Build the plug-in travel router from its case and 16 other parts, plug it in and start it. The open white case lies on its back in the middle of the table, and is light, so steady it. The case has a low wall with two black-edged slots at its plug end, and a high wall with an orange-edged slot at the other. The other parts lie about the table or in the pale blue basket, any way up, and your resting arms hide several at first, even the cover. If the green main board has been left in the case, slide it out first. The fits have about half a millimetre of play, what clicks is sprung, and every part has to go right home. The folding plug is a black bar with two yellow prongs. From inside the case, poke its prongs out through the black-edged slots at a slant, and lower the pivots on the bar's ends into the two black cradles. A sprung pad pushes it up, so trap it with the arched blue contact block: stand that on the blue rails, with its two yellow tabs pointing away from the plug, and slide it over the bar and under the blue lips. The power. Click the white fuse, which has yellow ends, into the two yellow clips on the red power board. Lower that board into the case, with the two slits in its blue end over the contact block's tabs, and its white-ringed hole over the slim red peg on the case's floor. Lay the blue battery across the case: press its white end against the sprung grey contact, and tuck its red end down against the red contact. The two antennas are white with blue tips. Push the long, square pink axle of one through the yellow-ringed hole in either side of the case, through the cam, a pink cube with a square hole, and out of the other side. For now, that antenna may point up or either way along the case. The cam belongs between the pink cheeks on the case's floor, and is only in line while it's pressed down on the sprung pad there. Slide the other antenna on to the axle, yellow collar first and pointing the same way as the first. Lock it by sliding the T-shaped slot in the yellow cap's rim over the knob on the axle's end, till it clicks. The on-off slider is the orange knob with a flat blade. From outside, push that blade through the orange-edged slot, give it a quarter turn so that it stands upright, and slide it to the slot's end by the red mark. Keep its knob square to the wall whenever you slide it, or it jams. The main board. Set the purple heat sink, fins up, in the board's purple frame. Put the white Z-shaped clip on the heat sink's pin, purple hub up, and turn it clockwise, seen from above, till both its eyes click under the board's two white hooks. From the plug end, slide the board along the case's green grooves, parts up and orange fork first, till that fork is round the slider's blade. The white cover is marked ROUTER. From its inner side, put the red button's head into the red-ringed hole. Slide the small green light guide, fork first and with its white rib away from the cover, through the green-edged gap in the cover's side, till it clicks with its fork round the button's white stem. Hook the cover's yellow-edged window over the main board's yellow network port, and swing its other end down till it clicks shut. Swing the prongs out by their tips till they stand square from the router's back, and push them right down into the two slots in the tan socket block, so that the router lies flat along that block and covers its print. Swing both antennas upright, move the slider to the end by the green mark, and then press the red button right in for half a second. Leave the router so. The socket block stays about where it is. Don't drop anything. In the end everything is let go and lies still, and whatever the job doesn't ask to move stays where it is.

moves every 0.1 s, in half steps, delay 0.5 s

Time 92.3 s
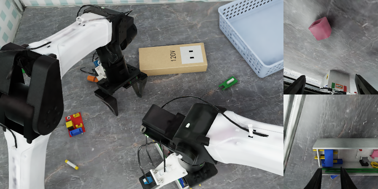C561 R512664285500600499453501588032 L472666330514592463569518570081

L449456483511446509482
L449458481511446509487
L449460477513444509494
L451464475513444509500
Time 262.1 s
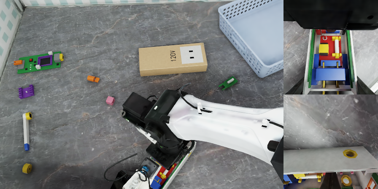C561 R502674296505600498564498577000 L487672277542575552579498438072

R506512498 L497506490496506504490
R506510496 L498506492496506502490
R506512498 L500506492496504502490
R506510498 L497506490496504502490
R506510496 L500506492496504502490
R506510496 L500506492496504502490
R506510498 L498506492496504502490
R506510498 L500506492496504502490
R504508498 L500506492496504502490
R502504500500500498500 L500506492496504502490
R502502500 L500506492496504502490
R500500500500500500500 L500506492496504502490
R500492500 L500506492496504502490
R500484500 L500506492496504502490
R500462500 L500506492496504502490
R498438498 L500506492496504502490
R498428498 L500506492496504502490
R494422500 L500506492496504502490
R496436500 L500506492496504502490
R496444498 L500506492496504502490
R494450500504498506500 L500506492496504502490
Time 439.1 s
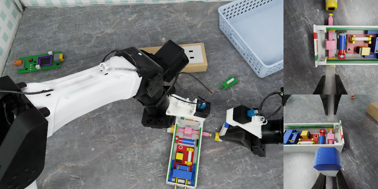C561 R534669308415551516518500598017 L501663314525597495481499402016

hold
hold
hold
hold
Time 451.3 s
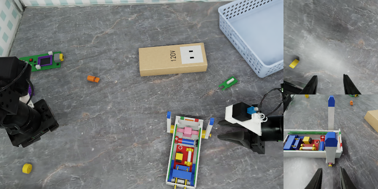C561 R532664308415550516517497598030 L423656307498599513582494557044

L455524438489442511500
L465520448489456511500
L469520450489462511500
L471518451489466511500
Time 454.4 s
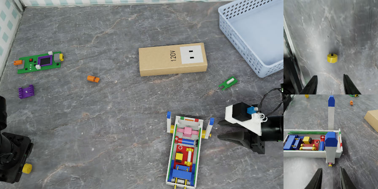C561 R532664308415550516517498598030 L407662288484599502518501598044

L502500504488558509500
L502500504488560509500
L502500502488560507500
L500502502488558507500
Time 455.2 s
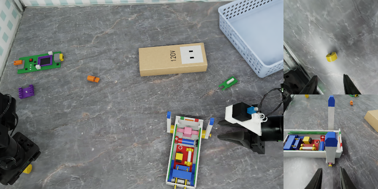C561 R532664308415550516517498598030 L409663287479598500556512582044

L502502502486560507500
L502500502486560507500
L502500502486560507500
L502498504486560507500
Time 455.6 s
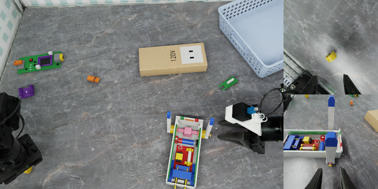C561 R532664308415550516517498598030 L409664287477597500576518563044

L502500504484558507500
L504500504484558507500
L504500504484558507500
L502500504484558507500
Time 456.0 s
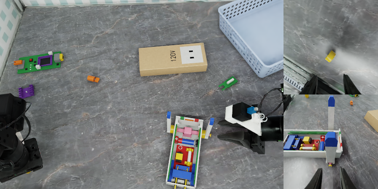C561 R532664308415550516517498598030 L409664287474597499589524539044

L502500504484558507500
L502500504484558507500
L504500504482558507500
L502498504482558507500
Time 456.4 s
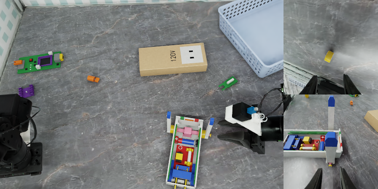C561 R532664308415550516517498598030 L410664287471596499595529512044

L504498504482558507500
L502500504482556507500
L504500504482558505500
L504500504482556505500
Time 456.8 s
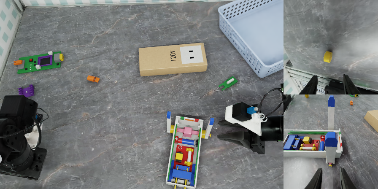C561 R532664308415550516517498598030 L410664286467594500593532484044

L504500504482558505500
L504500506480558507500
L504500506480558507500
L506498506480556507500
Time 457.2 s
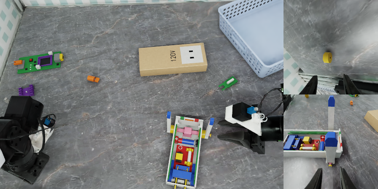C561 R532664308415550516517498598030 L410664286464593501584533458044

L504498506480556507500
L504500504480556507500
L504500504478556507500
L506500504478556505500
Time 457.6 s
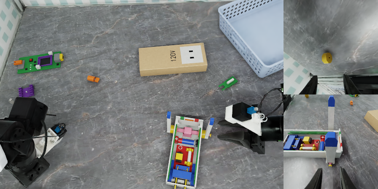C561 R532664308415550516517498598030 L410664286461592501569530434044

L506498506478556505500
L506500506478556507500
L506500504478556507500
L506500504478556507500
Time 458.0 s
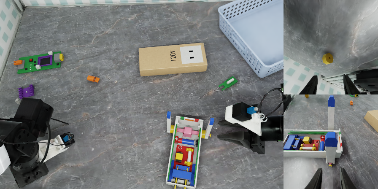C561 R532664308415550516517498598030 L411664286458591503548525416044

L506500504478554507500
L504500506478552507500
L502504506478550507500
L498510506484538505500
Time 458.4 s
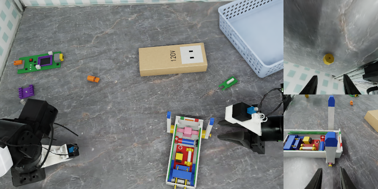C561 R532664308415550516517498598030 L411664287455589505524517405044

L498514506490528503500
L499516510494518500500
L499514512498514498500
L497514514500510498500
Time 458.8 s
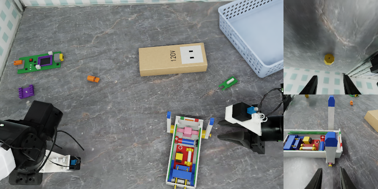C561 R532664308415550516517498598030 L411664286453588506500507400044

L497516512502508498500
L501510512504506498500
L503506512504504498500
L505502514504504496500
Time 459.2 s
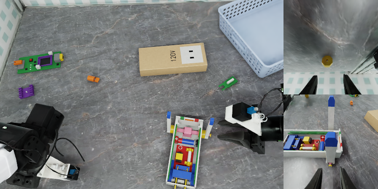C561 R532664308415550516517498598030 L410666286451587506487499401044

L505502512
L507502510
L507502510
L506502508
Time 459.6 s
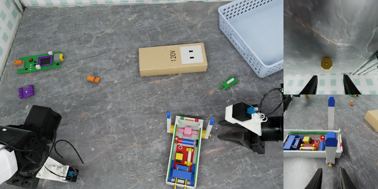C561 R532664308415550516517498598030 L408668286451587506485498401044

L506502506
L506502502
L504500500
hold
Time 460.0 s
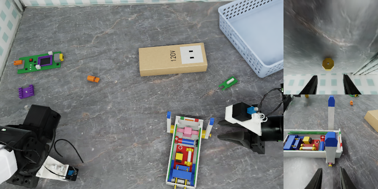C561 R532664308415550516517498598030 L408668287451587507485499401044

hold
hold
L498504502
L494508502500500502500
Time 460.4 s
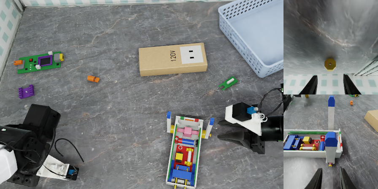C561 R532664308415550516517498598030 L409668287452587508484500401044

L486518503502502504500
L482524501
L482522503500502506500
L482516509502502506500
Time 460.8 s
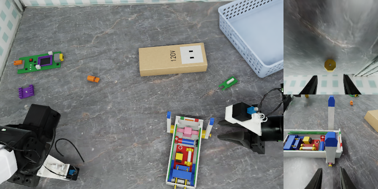C561 R532664308415550516517498598030 L409668287453588508483500401044

L483514511502502506500
L482514507502502506500
L486510507502502506500
L486510507502500506500
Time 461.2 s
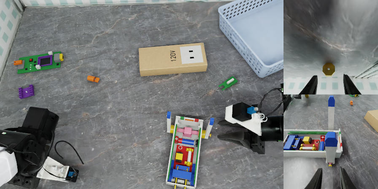C561 R532664308415550516517498598030 L408671287453588508483500401044

L484512505
L484510503
L488506503
L490502505
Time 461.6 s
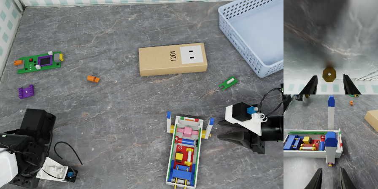C561 R532664308415550516517498598030 L406674288452587509482500402044

L490502503
L490502499
L490502497
L494500498
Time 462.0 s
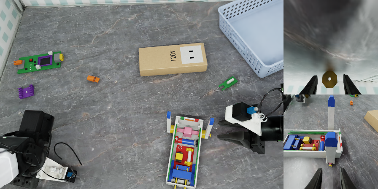C561 R532664308415550516517498598030 L405675288452587509482501402044

L496500498
L498498500
hold
hold
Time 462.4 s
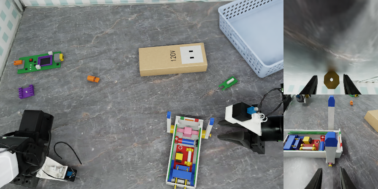C561 R532664308415550516517498598030 L405676289452587510482501402044

hold
R496488500500500500540 L500500500500500500494
R494476498500498498540 L500500500500500500494
R486450499502492492538 L500500500500500500488
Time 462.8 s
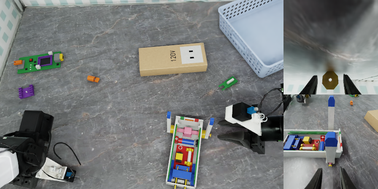C561 R532664308415550516517498598030 L404676288450586509482500402044

R478424499505488486518 L500500500500500500488
R468414494509480477510 L500500500500500500488
R467422480506474470500 L500500500500500500488
R468446468504470464500 L500492500500500500488
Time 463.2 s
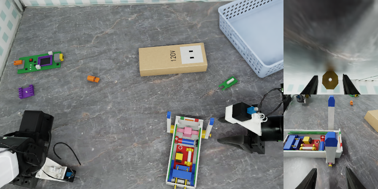C561 R532664308415550516517498598059 L404676288450586509482500402040

R472462461504468460500 L500486500500500500488
R478476455506468458500 L500472500500500500494
R480484457508466456500 L500460502500500500494
R484494459510466457500 L500460506500500500494
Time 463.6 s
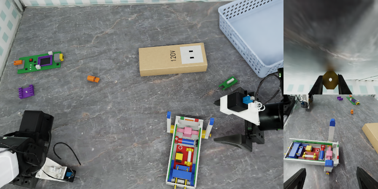C561 R527651310416553513509491599087 L404676288450586509482500402024

R486500461512464457500 L500468502498500500504
R490506460514464457500 L500480496
R490506462516462459500 L500486498
R492506464516462461500 L500488502
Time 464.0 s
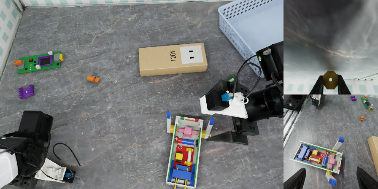C561 R520642306424565502490485598087 L404674288450586509482500402023

R494508466516460461500 L500488506
R498510466518460461500 L500488506
R500510466518460463500 L500488508
R502510466520458465500 L500490506
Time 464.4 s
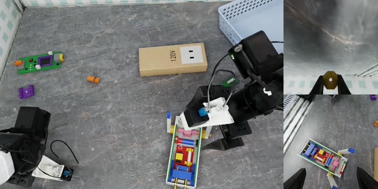C561 R514639300436577493468482593087 L404671288450586508482499402023

R504512468520458465500 L500494502
R504514470520458465500
R506516470520458465500
R508520472520456467500
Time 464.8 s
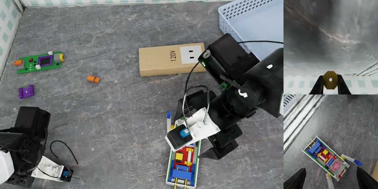C561 R510639295451586488446481582087 L404670288450586508482499402023

R509524474522456467500
R509532476522454469500
R509538476522454469500
R509552479522456471500
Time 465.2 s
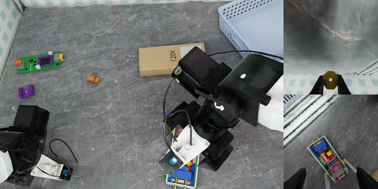C561 R508641289466593487427483567087 L404669288450586509482499402023

R511564481523458473500
R513558489519468477500
R512552497515476483500
R508544506513484487500
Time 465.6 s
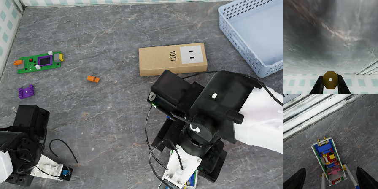C561 R506645284481598490412488547087 L404669288450586508482499402023

R508544504511486489500
R508540500509488489500
R508534500508488492500
R508526502508490492500
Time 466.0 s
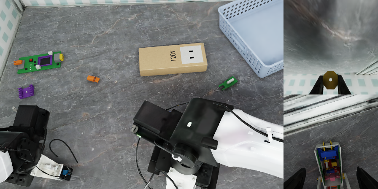C561 R506653279493600495404495528087 L404669288450586508482499402023

R508524502506492492500
R510526499506494492500
R512528499504496492500
R512528499504496492500
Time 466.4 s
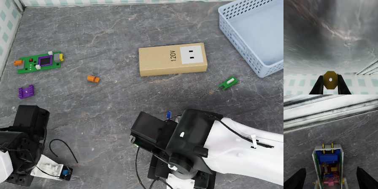C561 R506658279496600498403496523087 L404669288450586508482499402023

R510520499504496492500
R512514499504496492500
R512510499504496492500
R514510499504496492500
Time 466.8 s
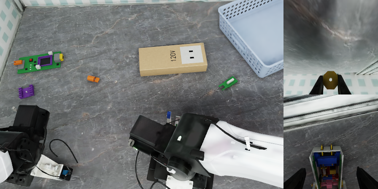C561 R505661279496600499402496521087 L404669288450586508482499402023

R514510499504496492500
R514510499504496492500
R514508497504496492500
R510506497502498494500
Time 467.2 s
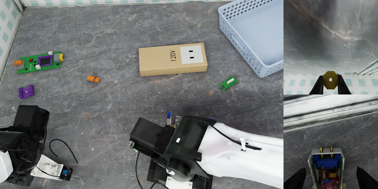C561 R505663280496600499402496521087 L404669288450586508482499402023

R508502500
R506500500
R504500500
R504500498
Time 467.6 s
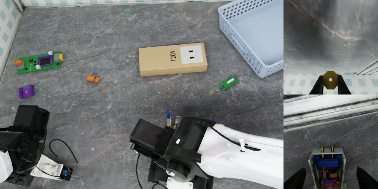C561 R506663280497600500402497520087 L404669288450586508482499402023

hold
hold
hold
hold
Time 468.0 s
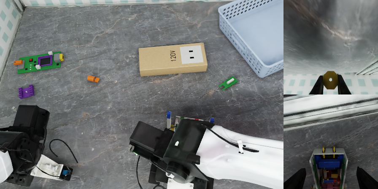C561 R506664280499600501402499519087 L404669288450586508482499402023

hold
hold
R500510502
R502520504
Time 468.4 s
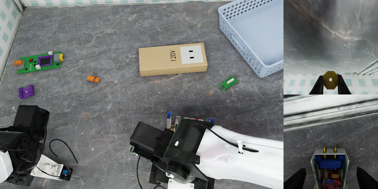C561 R507664279500600501402500519087 L404669288450586508482499402023

R502528504
R496530504
R490526507
R488522509500500506500
R490528509500500506500
R490530509500500506500
R490534507
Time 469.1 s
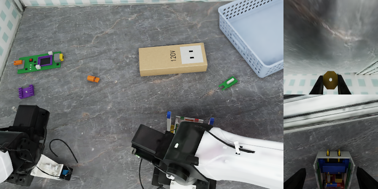C561 R509667279502600500402502519087 L404669288450586509482499402023

R492540506
R494540506
R490518509
R487502511504500508500
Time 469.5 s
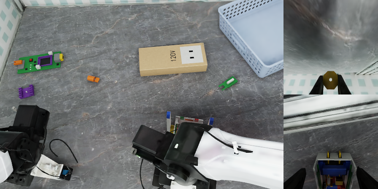C561 R509668279502600499402502519087 L404669288450586509482499402023

R488498509502500506500
R490498509502500506500
R492498508
R492498506
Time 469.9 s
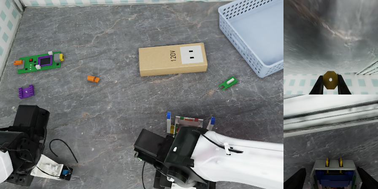C561 R509673278503600498402503518087 L404669288450586509482499402023

R494498504
R496498500
hold
hold
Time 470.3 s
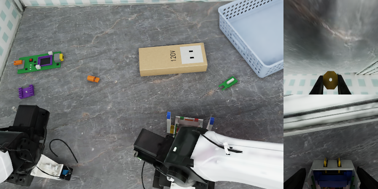C561 R508673279501600499402502519087 L404669288450586509482499402023

hold
R500498500500500500491 L500500500500500500490
R500498500500500500491
R500498500500500500482
